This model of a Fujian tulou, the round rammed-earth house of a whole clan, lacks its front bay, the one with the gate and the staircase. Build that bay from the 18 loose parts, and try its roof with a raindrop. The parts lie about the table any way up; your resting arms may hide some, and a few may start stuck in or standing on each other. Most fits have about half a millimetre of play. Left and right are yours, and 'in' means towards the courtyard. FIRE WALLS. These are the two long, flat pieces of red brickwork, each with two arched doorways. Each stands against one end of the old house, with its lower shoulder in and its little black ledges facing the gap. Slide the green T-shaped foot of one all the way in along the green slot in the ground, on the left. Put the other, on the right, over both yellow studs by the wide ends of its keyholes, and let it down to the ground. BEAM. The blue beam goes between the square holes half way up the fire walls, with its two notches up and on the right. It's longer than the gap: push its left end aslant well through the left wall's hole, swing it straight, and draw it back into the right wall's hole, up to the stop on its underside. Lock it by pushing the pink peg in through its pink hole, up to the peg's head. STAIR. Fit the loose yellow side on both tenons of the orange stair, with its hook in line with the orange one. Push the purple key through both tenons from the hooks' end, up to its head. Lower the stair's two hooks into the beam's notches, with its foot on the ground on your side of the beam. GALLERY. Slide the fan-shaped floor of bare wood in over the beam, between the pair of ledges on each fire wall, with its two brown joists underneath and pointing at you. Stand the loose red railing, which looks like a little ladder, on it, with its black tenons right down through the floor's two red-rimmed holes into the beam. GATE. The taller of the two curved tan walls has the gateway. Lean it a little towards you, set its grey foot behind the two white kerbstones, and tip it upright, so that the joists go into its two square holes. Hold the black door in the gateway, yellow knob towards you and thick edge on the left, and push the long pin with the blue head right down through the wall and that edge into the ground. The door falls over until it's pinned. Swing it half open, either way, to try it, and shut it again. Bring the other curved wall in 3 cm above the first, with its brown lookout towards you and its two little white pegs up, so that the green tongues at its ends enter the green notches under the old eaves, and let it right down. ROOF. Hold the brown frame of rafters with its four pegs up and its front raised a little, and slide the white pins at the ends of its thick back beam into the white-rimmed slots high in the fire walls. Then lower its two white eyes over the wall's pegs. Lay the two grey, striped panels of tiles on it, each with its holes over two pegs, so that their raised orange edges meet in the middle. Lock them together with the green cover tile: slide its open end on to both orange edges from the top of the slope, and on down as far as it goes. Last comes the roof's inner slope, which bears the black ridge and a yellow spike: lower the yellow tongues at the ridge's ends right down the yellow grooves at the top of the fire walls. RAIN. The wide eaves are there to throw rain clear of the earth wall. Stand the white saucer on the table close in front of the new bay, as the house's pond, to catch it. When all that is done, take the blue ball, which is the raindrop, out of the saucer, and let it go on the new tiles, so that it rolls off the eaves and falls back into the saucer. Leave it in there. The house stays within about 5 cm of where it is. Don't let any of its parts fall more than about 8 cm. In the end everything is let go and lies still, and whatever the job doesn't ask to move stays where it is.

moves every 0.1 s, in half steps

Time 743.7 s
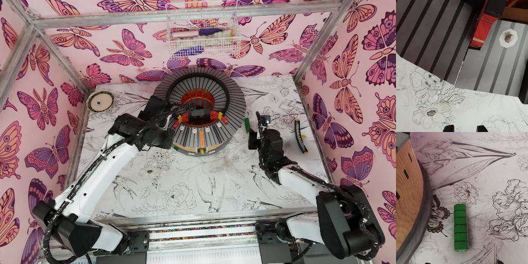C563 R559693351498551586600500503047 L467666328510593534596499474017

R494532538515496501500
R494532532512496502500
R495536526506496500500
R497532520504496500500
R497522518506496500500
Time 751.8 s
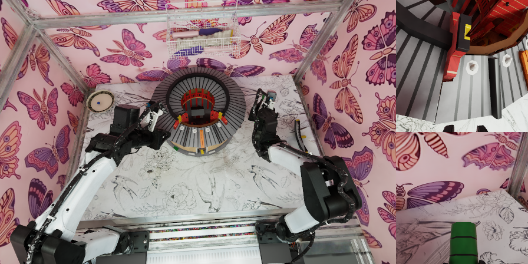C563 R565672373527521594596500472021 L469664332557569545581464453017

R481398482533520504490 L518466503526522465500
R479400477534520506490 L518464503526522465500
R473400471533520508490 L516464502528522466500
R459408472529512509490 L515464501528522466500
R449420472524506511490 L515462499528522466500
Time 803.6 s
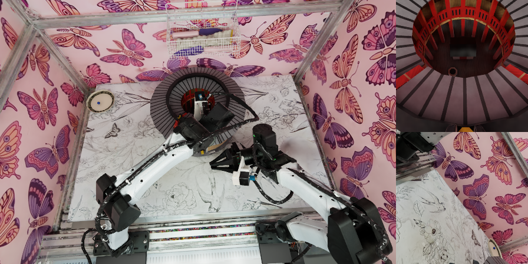C563 R507662300403511479479421557012 L499662345494572569600500510013

L503518499
L503516499
L501514498
L501512498
L501510498
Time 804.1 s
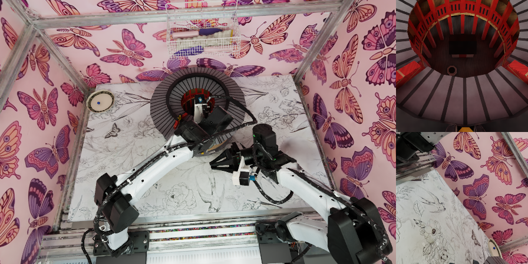C563 R507662300403511479479421557012 L499666345494572569600499510013

L501508498
L501510498499500502490
L501514496497500503490
L500516496
L500516496494500504490
L500516496494500504490
L500516496496500505490
L500516496496500505490
L500516496494500504490
L501512496497500503490
L501508498
L501506498499500502490
L500504500
L500504500
L500504500
L501504498
L500506500
L501504498
L501504498
L500504500
L500504500
L500504500
L500504500
L499504502
L499504502
hold
L500504500499500502514
L500504500500500500508
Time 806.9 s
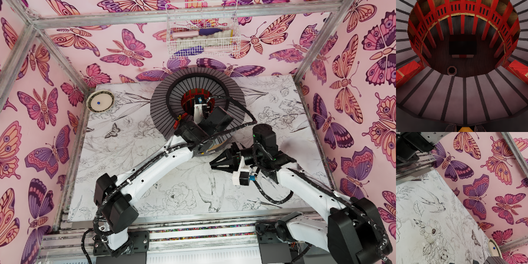C563 R507662300403511479479421557012 L499666345494572569600499510018

L500502500500500500506
hold
L503502503
hold
L503502503
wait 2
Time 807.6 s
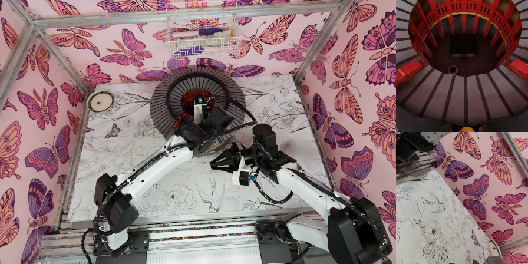C563 R507662300403511479479421557012 L499666345494572569600499510021

L500494494
L499488485
L498480478
L497472469
L498458459
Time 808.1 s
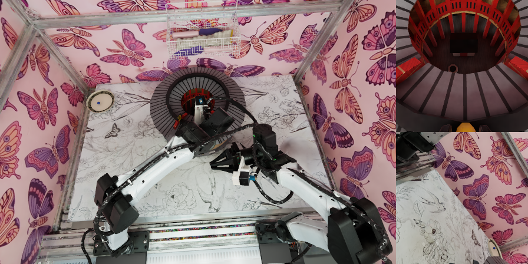C563 R507662301403511479479421557012 L499666343493572569600501510021

L501444451
L498444461
L493446474504498495500
L487454484504498495500
L487458489504498495500
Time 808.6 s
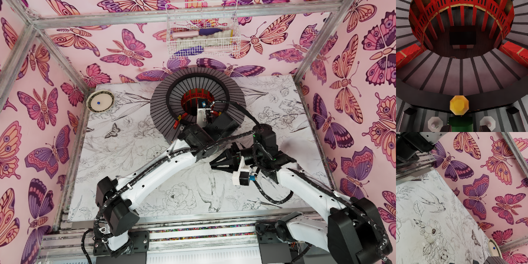C563 R507662301403511479479421557012 L501664339492573568600502509021

L489458489505498493500
L491458490505498493500
L492462493505498493500
L495472496
L499492497
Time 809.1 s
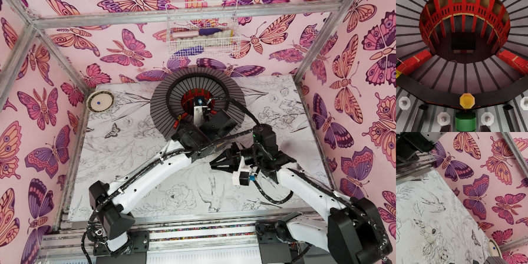C563 R507662301403511479479421557012 L499658338494571570599498510021

L501506498
L503510499
L503510499
L503508499
L502508501
L502508501
L502508501
L502508501
L502508501
R506498502490508498500 L483500511499510504500
R514498503482516497500 L463494518499518504500
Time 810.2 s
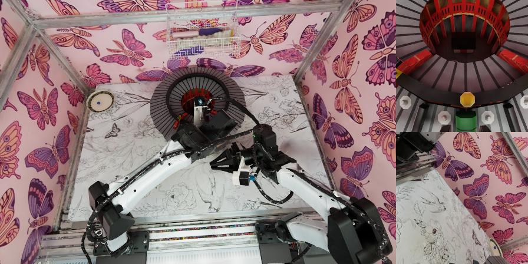C563 R508663300403511480479423560012 L499659338494572569600500509021

R523500500474522496500 L438490522498522506500
R530496499472526496500 L418474525499524502500
R528494500474524496500 L430464523503524499500
R529498498472524496500 L435468520503526499507
R529500498471524498500 L438476522502528501507
